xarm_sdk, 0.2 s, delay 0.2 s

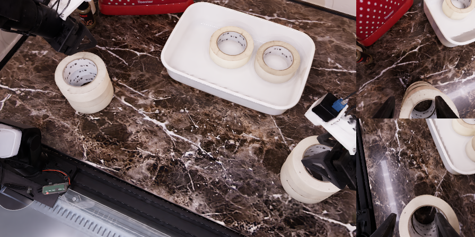R 205 -240 171, 15 57 -80, 96 -30 -3, 50. L 269 285 172, 54 -24 -81, -40 -92 1, 50. Camera -86 -96 717, 41 18 -89, 40 -92 0
right.set_servo_cartesian([204.7, -240.4, 171.4, -178.1, -36.4, 71.7])
right.set_gripper_position(477)
left.set_servo_cartesian([268.7, 285.1, 172.0, 179.6, -35.9, -23.4])
left.set_gripper_position(477)

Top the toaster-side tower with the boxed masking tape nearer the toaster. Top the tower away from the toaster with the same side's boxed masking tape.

right.set_servo_cartesian([248.5, -220.8, 171.0, -176.7, -34.2, 71.5])
right.set_gripper_position(487)
left.set_servo_cartesian([309.7, 246.6, 164.8, 179.8, -33.0, -21.2])
left.set_gripper_position(482)
